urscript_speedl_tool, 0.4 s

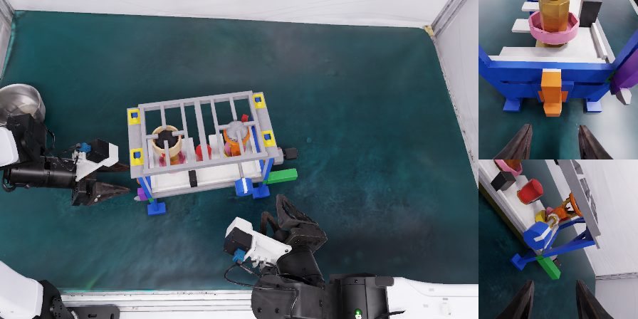R 88 573 190, -23 31 92, 47 -79 38, 45. L -205 673 283, 85 51 14, 17 -2 -98, 44. Camera 724, 4 90 44, 100 -5 0

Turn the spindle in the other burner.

speedl(in_tool([0.008, -0.067, 0.041, -0.28, -0.03, 0.15]), a=5) # right
rq_move(134) # right
speedl(in_tool([0.000, 0.000, 0.000, 0.00, 0.00, 0.00]), a=5) # left
rq_move(131) # left
